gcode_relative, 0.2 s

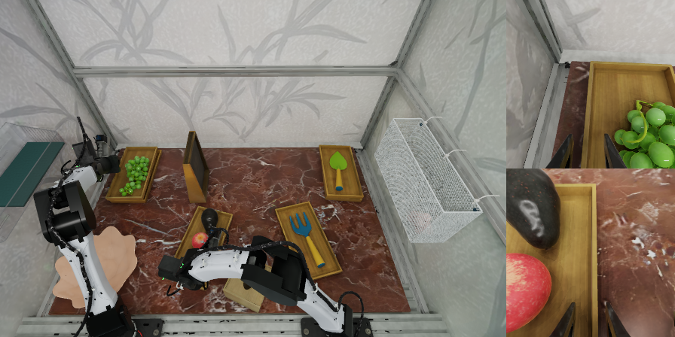R 226 61 26, 67 -18 -72, -26 -96 0, 29. L 591 497 88, 79 7 -61, 9 -100 0, 29. Camera -122 -61 886, 64 0 -77, -1 -100 0

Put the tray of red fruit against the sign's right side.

T1 G91 G1 X0.0 Y-0.3 Z0.8 A0.0 B0.0 C0.0 S28.0
T2 G91 G1 X0.0 Y0.0 Z0.0 A0.0 B0.0 C0.0 S27.7
